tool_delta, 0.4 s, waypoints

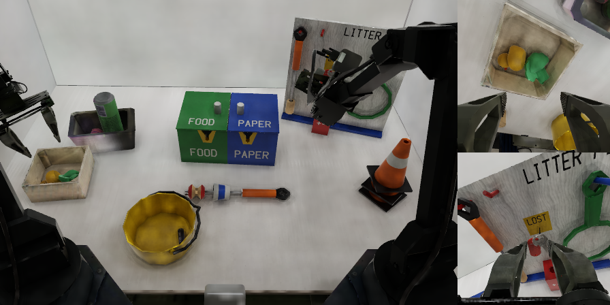R 259 498 791, 29 17 94, 90 30 -32, 34. L -439 562 602, 29 95 -13, 83 -18 52, 65. Camera 697, 0 70 72, 100 0 0

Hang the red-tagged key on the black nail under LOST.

R502501504499500500494 L500500500500500500501
